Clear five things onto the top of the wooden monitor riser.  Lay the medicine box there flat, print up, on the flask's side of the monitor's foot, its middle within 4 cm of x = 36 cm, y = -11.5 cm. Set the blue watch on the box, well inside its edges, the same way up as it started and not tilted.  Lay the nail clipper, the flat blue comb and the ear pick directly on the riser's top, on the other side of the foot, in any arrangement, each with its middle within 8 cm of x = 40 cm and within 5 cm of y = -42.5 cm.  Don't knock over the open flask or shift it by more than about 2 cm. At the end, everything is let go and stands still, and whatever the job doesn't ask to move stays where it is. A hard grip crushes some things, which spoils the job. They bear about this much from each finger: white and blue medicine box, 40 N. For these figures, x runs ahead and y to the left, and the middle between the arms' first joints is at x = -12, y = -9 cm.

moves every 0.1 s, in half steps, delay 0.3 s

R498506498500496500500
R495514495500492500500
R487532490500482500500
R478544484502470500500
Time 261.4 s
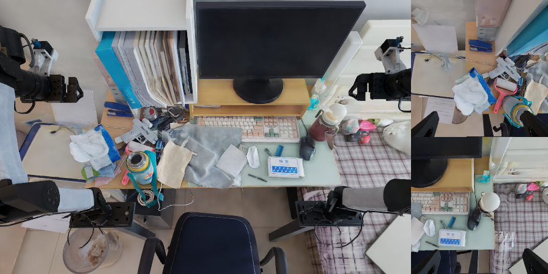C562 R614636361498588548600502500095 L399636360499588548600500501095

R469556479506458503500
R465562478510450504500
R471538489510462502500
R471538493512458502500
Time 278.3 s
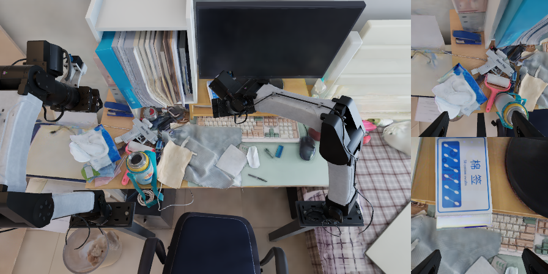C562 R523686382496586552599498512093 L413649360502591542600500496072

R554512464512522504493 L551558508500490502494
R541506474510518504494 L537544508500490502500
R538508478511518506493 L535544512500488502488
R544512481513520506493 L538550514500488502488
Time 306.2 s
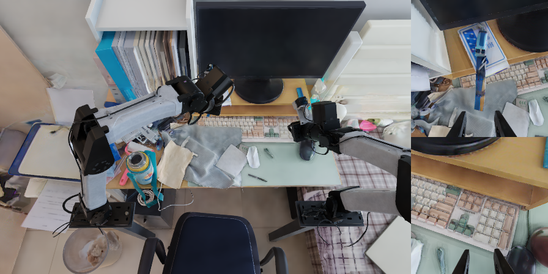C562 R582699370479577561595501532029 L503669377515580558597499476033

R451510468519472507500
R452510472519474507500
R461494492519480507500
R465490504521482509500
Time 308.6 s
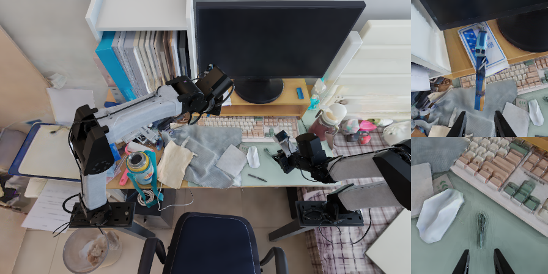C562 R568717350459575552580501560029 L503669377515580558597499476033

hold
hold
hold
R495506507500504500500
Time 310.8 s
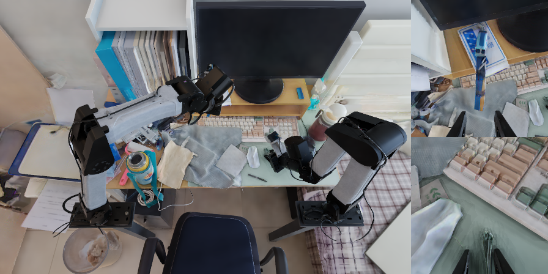C562 R563726354460573556582502557029 L503669377515580558597499476033

R505506507498506498500
R508508503498506498500
R506508501
R504506499
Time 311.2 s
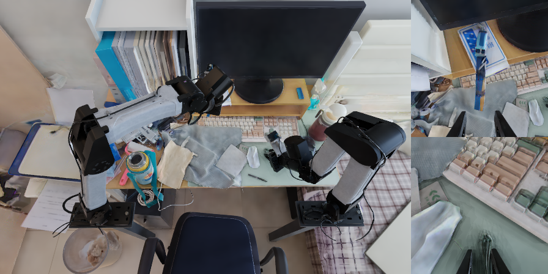C562 R563725355460572556582501557022 L503669377515580558597499476033

R504506499
R505506497496500497495
R505506495496500497495
R505506495498500498492
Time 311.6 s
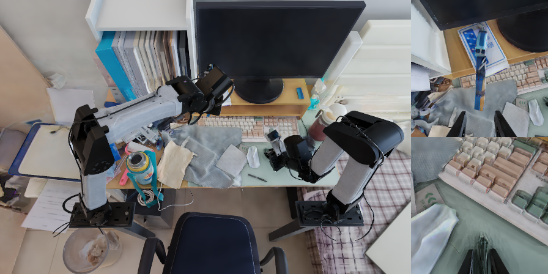C562 R563726356461572557584501555021 L503669377515580558597499476033

R505506495498500498492
R505506495498500498493
R505506493496500497495
R505506493496500497495
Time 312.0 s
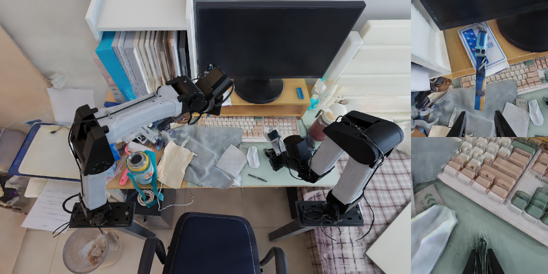C562 R563726356461572558584501555013 L503669377515580558597499476033

R505506493496500497495
R505506493496500497506
R505506495
R505506495
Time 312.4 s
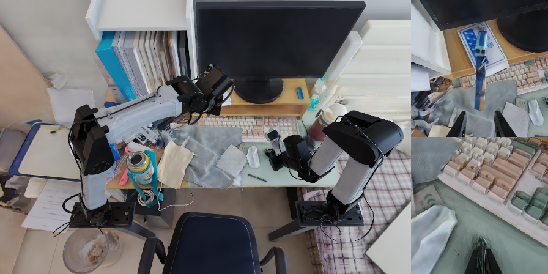C562 R563726356461572558584501555011 L503669377515580558597499476033

R503506494
R503504494
R503504496
R503504496
R503502496
R503504496
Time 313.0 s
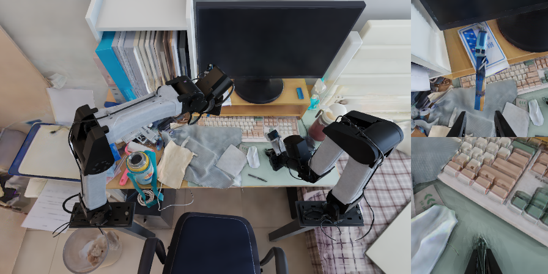C562 R563726356461572558584501555011 L503669377515580558597499476033

R503504496
R503502496
R503502496
R503502496
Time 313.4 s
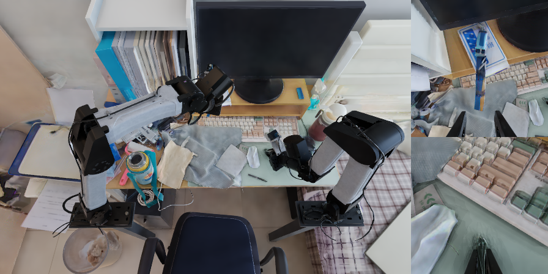C562 R563726356462572557584501555011 L503669377515580558597499476033

R501502496
R501502496
R503494496
R503484496
R500458498
R498434502
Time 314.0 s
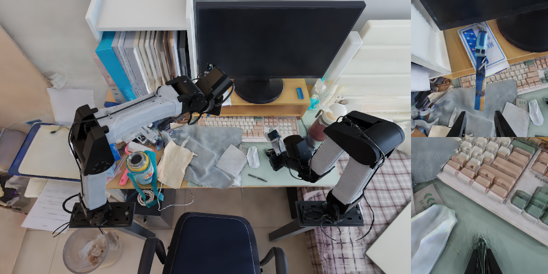C562 R563726356462573557584501554011 L503669377515580558597499476033

R500402524511504506500
R501380547516508511500
R511372573522516512500
R520366588526524512500
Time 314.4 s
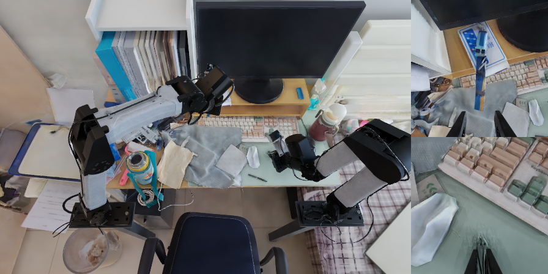C562 R566722353465577553584501554011 L503669377515580558597499476033

R527364596528526513500
R529360598530526513500
R528352604534528516500
R513378583532518515500
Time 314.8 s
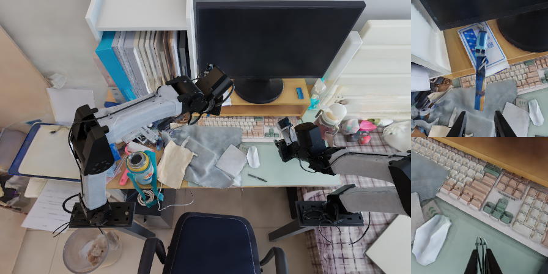C562 R570707359469574560589500546011 L503669377515580558597499476033

R513374585534520516500
R518372590534522516500
R513380585534518516500
R515370598538520514500
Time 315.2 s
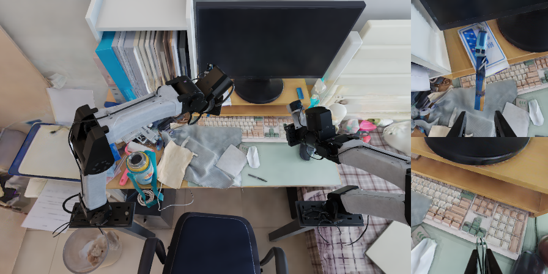C562 R576695368477570567594499534011 L503669377515580558597499476033

R516390600532522513500
R522392613530526513500
R515402598532520513500
R512422599529520511500
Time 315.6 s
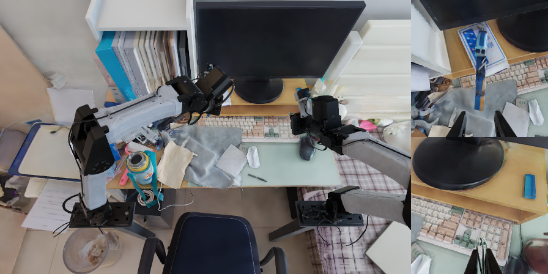C562 R580686376482567572597499525011 L503669377515580558597499476033

R513440605525520510500
R510440601525516510500
R512446603523516508500
R509454607523516508500
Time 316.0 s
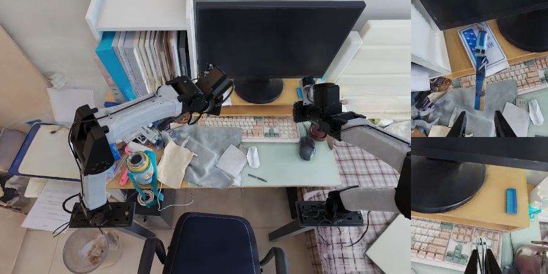C562 R584683385490568573599499514011 L503669377515580558597499476033

R504450598525514508500
R504468588521512507500
R503472580521508509500
R499466579523506510500
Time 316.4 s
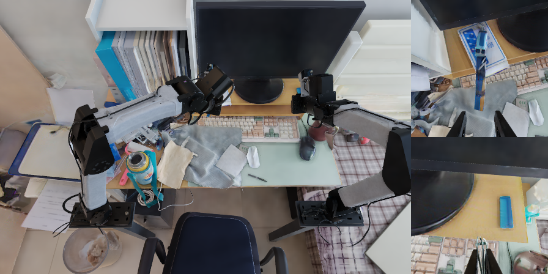C562 R586687395496572570600498507011 L503669377515580558597499476033

R498468573523506510500
R493464568525502510500
R493462570525502510500
R493468566523502510500
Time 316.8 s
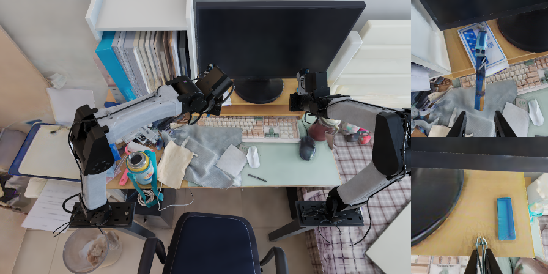C562 R588693398500576565600498503011 L503669377515580558597499476033

R492472560521500509500
R492476551521500509500
R490482547519500509500
R491488543519500507500
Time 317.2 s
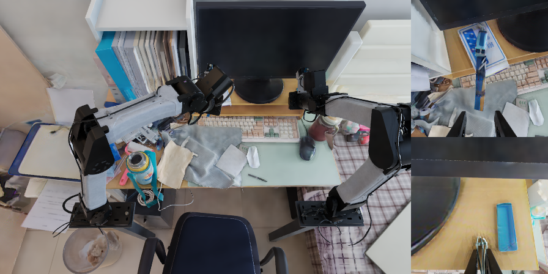C562 R589694402500575566600498502011 L503669377515580558597499476033

R492494539517500507500
R492496535515500506500
R493496531513500508500
R494496527511498508500
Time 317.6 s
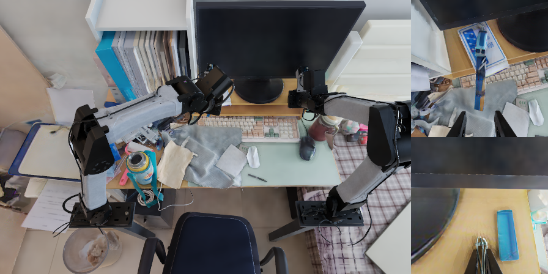C562 R589695404500574568600498502011 L503669377515580558597499476033

R494496525511498508500
R494496525511500506500
R496496524509500506500
R496496524509500506500
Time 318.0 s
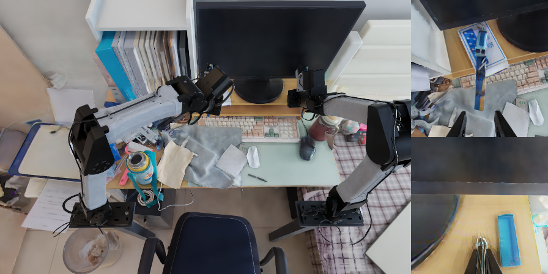C562 R588695405500573569600499501011 L503669377515580558597499476033

R495496519509500506500
R495496519507500505500
R495496515507500505500
R496496514506498503500
R496496512506498503500
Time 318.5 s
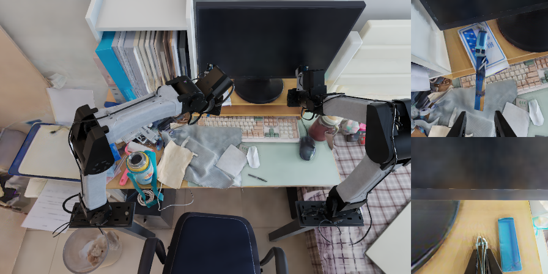C562 R588695406500571570600499501011 L503669377515580558597499476033

R496496510
R497496506
R497496504
R497496504
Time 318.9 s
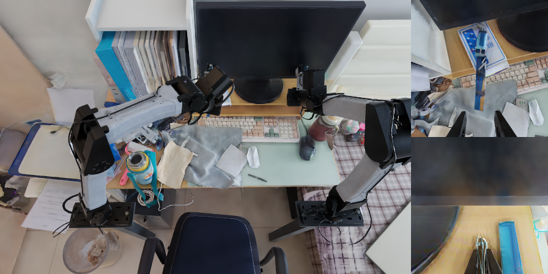C562 R588695407499570571600500501011 L503669377515580558597499476033

R498496502
R498496502
R498496502
R498496502
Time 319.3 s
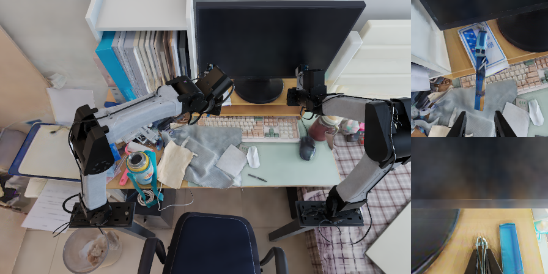C562 R588695408498570572600501501011 L503669377515580558597499476033

R498496502
hold
R498496502
R498496502
R498496502500500500514
R500496502500500500511
R500496500500500500507
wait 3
